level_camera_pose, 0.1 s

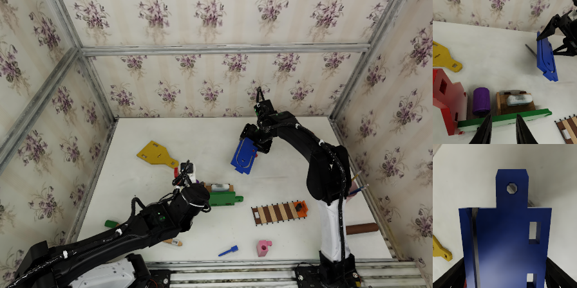R 144 767 645, -31 89 33, 84 42 -34, 84. L -61 687 396, 17 49 86, 98 -19 -9, 27. Camera 875, 0 77 64, 100 0 0
R536692411469589533584542466084 L485672349517549586598481491027

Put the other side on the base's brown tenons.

R530692411464586536578549462071 L487663352529555578595473483027
